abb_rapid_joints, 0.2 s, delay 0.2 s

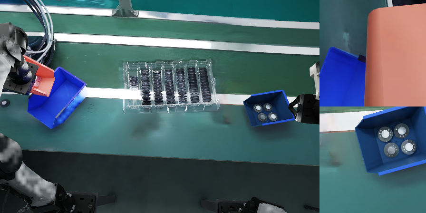R joints -14 78 97 -84 -6 -10, 276 -361 294, 43 0 -90, -4 -100 -1, 39. L joints 14 108 100 -73 -19 -67, 363 454 165, 7 35 -93, 99 -14 2, 3. Camera 55 -9 803, 38 2 -93, 5 -100 0
T_ROB_R: MoveAbsJ [-13.5,78.2,97.2,-84.0,-5.5,-10.3], vmax, fine, tool0;
T_ROB_R: g_MoveTo 39.1;
T_ROB_L: MoveAbsJ [13.7,107.7,99.6,-72.9,-19.0,-66.9], vmax, fine, tool0;
T_ROB_L: g_MoveTo 2.6;

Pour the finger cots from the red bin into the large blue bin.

T_ROB_R: g_MoveTo 38.8;
T_ROB_L: MoveAbsJ [-0.3,103.9,88.0,-65.9,-46.8,-81.1], vmax, fine, tool0;
T_ROB_L: g_MoveTo 0.0;
